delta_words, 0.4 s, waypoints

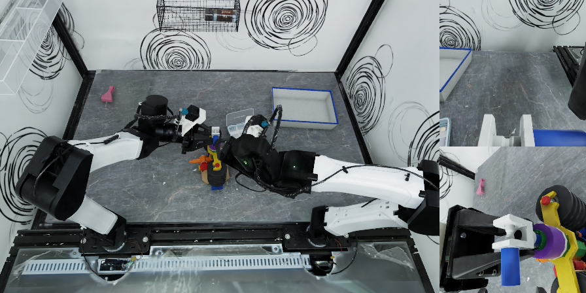R 23 614 391, -53 47 71, 68 73 1, 35. L -4 652 445, 98 19 3, 3 0 -100, 26. Camera 860, 2 85 53, 100 -3 0

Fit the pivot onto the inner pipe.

R left 12 down 11 away 13 tipaway 1 ccw 1 tipleft 3 close 1 L right 0 tipaway 0 close 12
